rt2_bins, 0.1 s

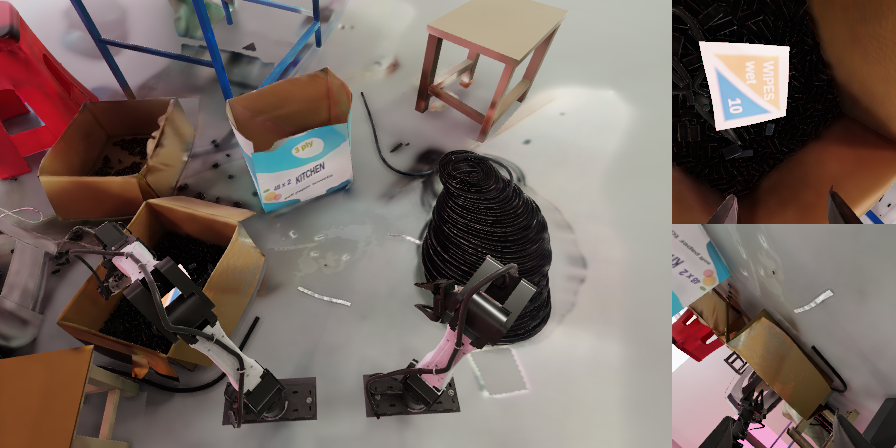R 245 -223 220, 47 71 -53, -75 0 -66, 55. L 350 526 258, 35 28 -89, 67 59 45, 50. Camera -149 1 1165, 56 -1 -83, -5 -100 -2

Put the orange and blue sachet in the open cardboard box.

0 128 128 128 128 128 128 101 127 128 128 128 128 128 115
